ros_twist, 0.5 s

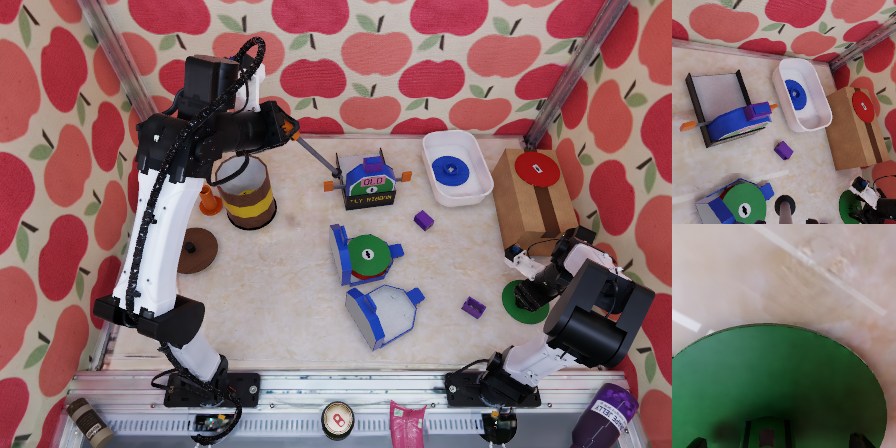R 213 -440 24, 4 0 -100, 52 -85 2, 66. L 362 124 448, 62 -55 -55, -20 -80 57, 20. Camera -141 50 963, 51 -1 -86, 0 -100 1

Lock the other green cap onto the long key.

right_twist: {linear: {x: 0.000, y: 0.000, z: -0.001}, angular: {x: 0.00, y: 0.00, z: 0.01}}
right_gripper: {position: 0.066}
left_twist: {linear: {x: 0.000, y: 0.000, z: 0.000}, angular: {x: 0.00, y: 0.00, z: 0.00}}
left_gripper: {position: 0.000}
